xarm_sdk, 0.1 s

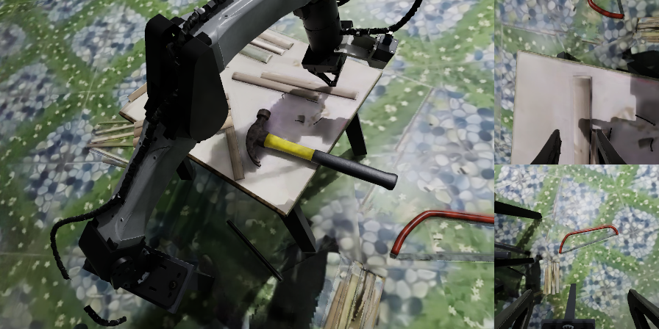R 278 -354 299, 46 0 -89, -1 -100 -1, 93. L 480 70 51, 7 -23 -97, -100 4 -8, 36. Camera 56 0 547, 33 30 -89, 36 -91 -17
right.set_servo_cartesian([277.6, -354.3, 299.2, -179.3, -27.5, -0.9])
right.set_gripper_position(849)
left.set_servo_cartesian([480.4, 70.2, 51.1, -175.2, -12.9, -93.3])
left.set_gripper_position(325)

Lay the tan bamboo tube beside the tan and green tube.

right.set_servo_cartesian([277.5, -354.2, 299.3, -179.3, -27.5, -0.9])
right.set_gripper_position(850)
left.set_servo_cartesian([477.6, 69.8, 14.0, -178.7, -11.5, -91.9])
left.set_gripper_position(329)
